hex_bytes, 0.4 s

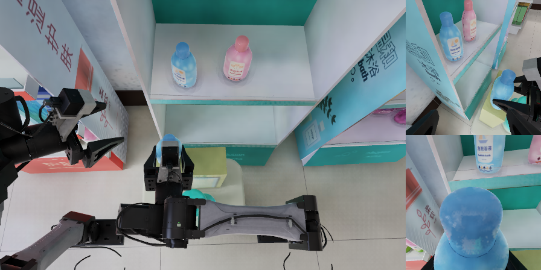R -63 625 186, -7 28 96, 99 10 4, 60. L -173 511 208, 78 43 45, 51 -1 -86, 83. Camera 955, 3 94 34, 100 -3 0

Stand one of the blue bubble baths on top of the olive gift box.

7FD8027FD7F57FE815A4C8008008008008008001BA
